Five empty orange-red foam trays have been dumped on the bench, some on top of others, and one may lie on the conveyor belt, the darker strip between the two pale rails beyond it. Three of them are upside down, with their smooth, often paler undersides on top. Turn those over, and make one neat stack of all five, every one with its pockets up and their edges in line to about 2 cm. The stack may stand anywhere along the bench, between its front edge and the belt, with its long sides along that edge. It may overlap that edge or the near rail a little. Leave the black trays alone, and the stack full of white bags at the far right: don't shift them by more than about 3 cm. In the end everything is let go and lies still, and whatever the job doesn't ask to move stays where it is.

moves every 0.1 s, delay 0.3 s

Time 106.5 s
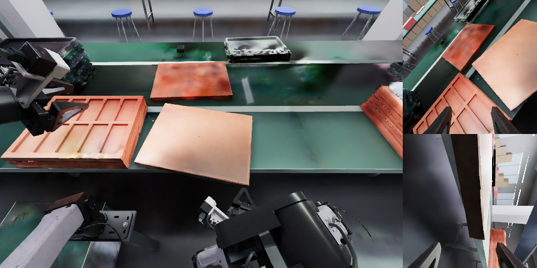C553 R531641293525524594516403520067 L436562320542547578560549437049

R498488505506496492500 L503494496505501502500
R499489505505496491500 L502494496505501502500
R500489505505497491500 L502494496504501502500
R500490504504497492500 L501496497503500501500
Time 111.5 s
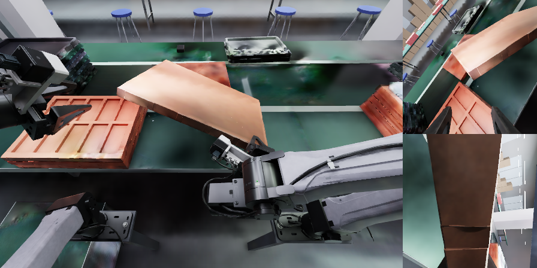C553 R535595315513528595540411521024 L440560317547542577555555437049

R444454481475476542490
R444453479474474544490
R448452479473475546490
R449449478472475548490
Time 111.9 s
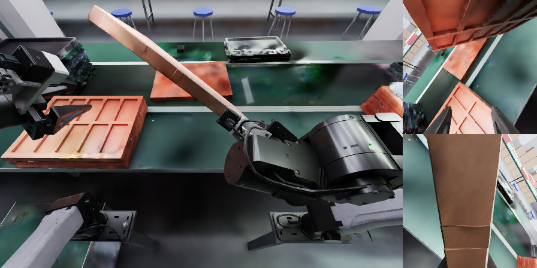C553 R528581312486548587563437545024 L440560317547542577555555437049

R452450478471475548490 L505488515511504503500
R452448477470475547490 L510476530522508506500
R457453481472478542490 L524477532528514505500
R460456485474481538490 L532480529531514502500
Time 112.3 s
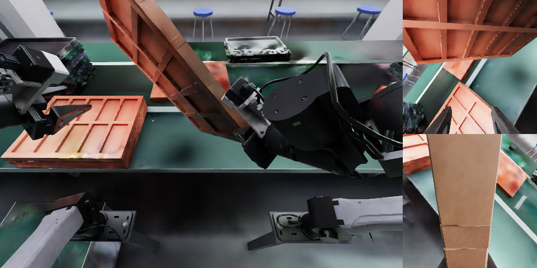C553 R520575308455562565567476570024 L440559317548542577554555437049

R468466494479487530490 L535488521527512499500
R474473501484493523490 L532489514526509497500
R475472501492494519490 L526496513517505496500
R476469499497494518490 L523506514508503496500
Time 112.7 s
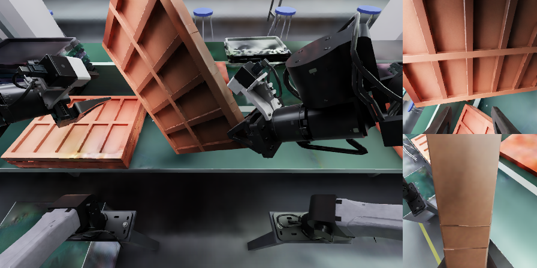C553 R517575306437566540563515576024 L451560324564530571537569438049

R478466498501493517490 L512502513504499497500
R479465500503494517490 L503497512503496497500
R480466501504495516490 L496491510504494497500
R480466502504495516490 L495491507504494497500
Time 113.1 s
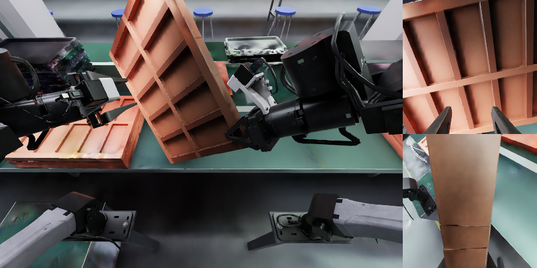C553 R516577306433568531562528573024 L463564325575522563528575440049

R481466503505496515490 L495494506503494497500
R482468505506497514490 L495495506502494498500
R484474506506498512490 L496495503502496498500
R488481506505499509490 L497494501502497498500
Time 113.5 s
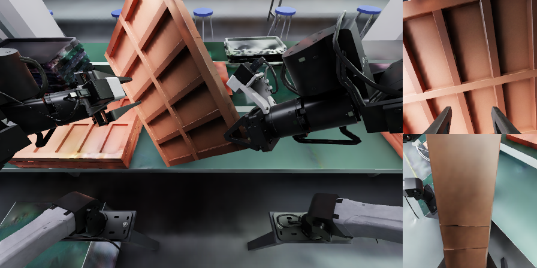C553 R515576305431567527560532573024 L464564327575521563529576441049

R491487506504500506490 L499496500
R494490505504500504490
R496493504503500503490
R498496503
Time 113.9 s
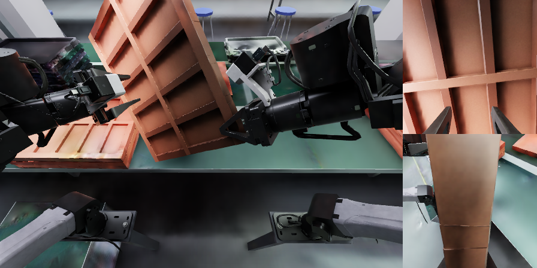C553 R512570305425560527556535575024 L462563328572519567533576443049

R499499502
hold
R501502500
R501502500
